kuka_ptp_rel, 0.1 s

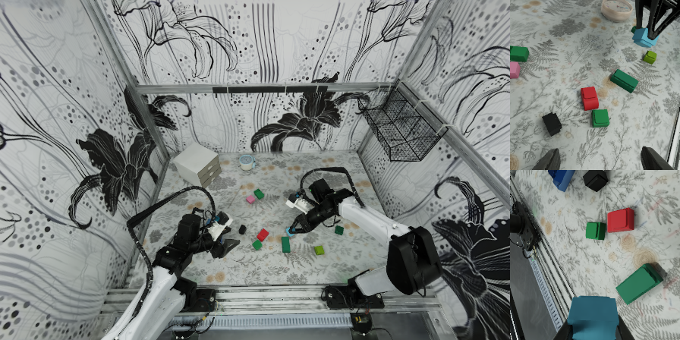R joints 23 85 57 -54 -44 -11, 209 -95 140, -16 68 -71, 54 -54 -64, 31. L joints -20 38 27 -30 38 14, 177 140 166, 37 -76 -52, -83 -53 19, 60. Camera -119 54 906, 64 0 -77, -2 -100 -1

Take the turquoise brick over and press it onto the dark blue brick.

R: PTP_REL {A1 0.58, A2 -3.57, A3 -4.42, A4 8.49, A5 -2.95, A6 8.56}
R: GRIP(0.0)
L: PTP_REL {A1 -0.41, A2 0.92, A3 -2.01, A4 8.43, A5 4.20, A6 -0.42}
L: GRIP(59.5)
